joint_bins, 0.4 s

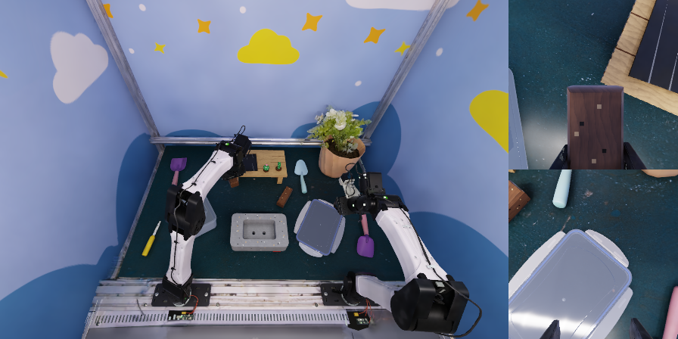R joints -4 67 56 -50 -7 -12, 287 -302 163, 49 8 -87, 17 -99 1, 48. L joints -25 120 114 -68 -16 -45, 438 148 151, 35 14 -93, 39 -92 0, 35. Camera -121 65 880, 63 -2 -78, -1 -100 2

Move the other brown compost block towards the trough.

128 128 128 128 128 128 130 99 138 130 121 118 82 83
